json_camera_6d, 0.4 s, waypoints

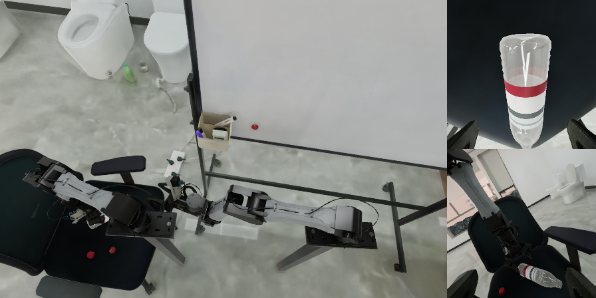R -268 172 1053, -94 -34 10, 27 -51 81, 92. L -582 297 1251, 3 48 87, -49 -76 43, 92. Camera 1799, 0 -49 -87
{"right": {"position": [-0.268, 0.172, 1.053], "rotation": [0.222, -0.790, -0.571, 0.274, -0.511, 0.814], "gripper": 0.092}, "left": {"position": [-0.582, 0.297, 1.251], "rotation": [-0.872, 0.440, -0.214, -0.489, -0.756, 0.434], "gripper": 0.092}}

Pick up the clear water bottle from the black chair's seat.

{"right": {"position": [-0.274, 0.164, 1.042], "rotation": [0.248, -0.778, -0.578, 0.254, -0.523, 0.813], "gripper": 0.092}, "left": {"position": [-0.587, 0.299, 1.252], "rotation": [-0.863, 0.447, -0.234, -0.504, -0.749, 0.430], "gripper": 0.092}}
